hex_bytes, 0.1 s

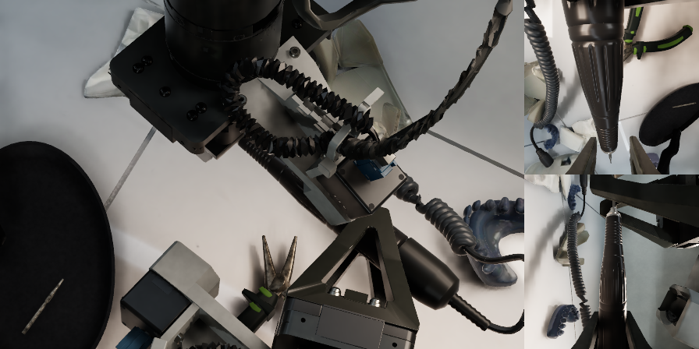R 61 647 228, 25 13 96, 7 -99 12, 22. L -18 651 297, -3 100 -6, -69 -7 -72, 30. Camera 753, 1 93 38, 100 -1 0

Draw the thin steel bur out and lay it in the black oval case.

800800800800800800FFF8008008007F88077FDAD8
